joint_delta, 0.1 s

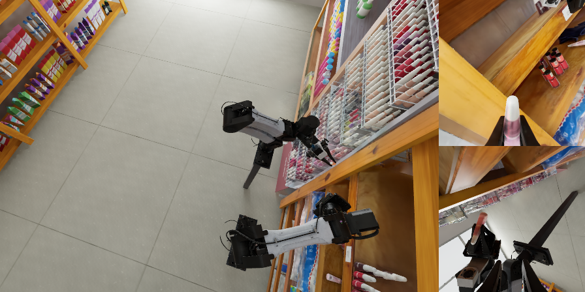R joints 29 78 69 -51 -34 63, 238 9 225, 10 69 -72, -39 -64 -66, 24. L joints 16 36 2 29 49 40, 254 168 188, 83 -55 -5, -47 -65 -60, 17. Camera -101 -240 1019, -12 37 -92, 95 30 0

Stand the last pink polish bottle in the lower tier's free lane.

R450413368561672342507 L768647571196776667483
